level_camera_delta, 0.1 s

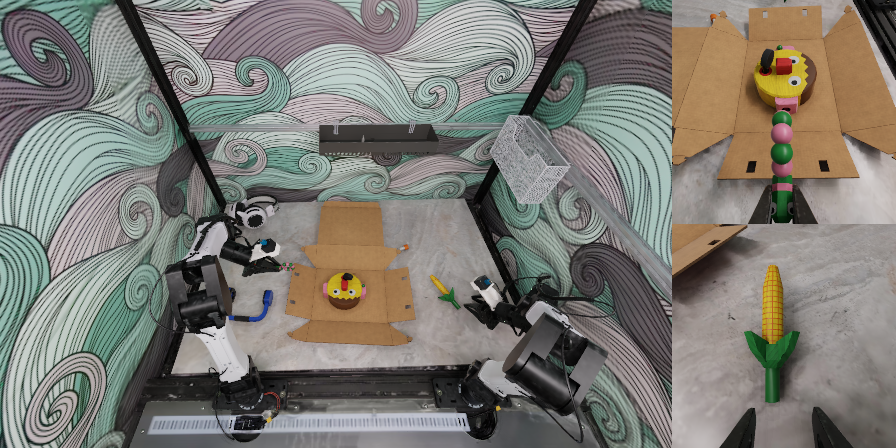R 423 823 368, -44 68 59, 79 -3 62, 36. L -190 729 443, 79 61 -2, -5 3 -100, 12. Camera 890, -1 76 65, 100 1 0

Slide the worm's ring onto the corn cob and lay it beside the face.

R493506495498500503499 L501500500497498500488
